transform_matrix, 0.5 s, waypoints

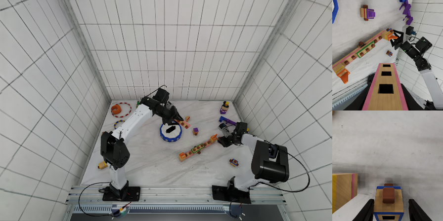R 330 -336 35, 45 23 -86, 46 -89 0, 45. L 320 -18 272, -1 -77 -64, 17 -63 75, 31. Camera -129 61 893, 65 0 -76, 0 -100 0
right matrix: 0.767 0.461 0.446 0.330 0.398 -0.888 0.231 -0.336 0.502 0.000 -0.865 0.035; gripper: 0.045
left matrix: 0.985 0.171 -0.006 0.320 0.105 -0.635 -0.766 -0.018 -0.134 0.754 -0.643 0.272; gripper: 0.031

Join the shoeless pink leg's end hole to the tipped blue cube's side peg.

right matrix: 0.769 0.473 0.429 0.328 0.406 -0.881 0.244 -0.330 0.494 -0.013 -0.870 0.028; gripper: 0.044
left matrix: 0.985 0.170 -0.006 0.320 0.105 -0.635 -0.765 -0.018 -0.134 0.754 -0.644 0.272; gripper: 0.000
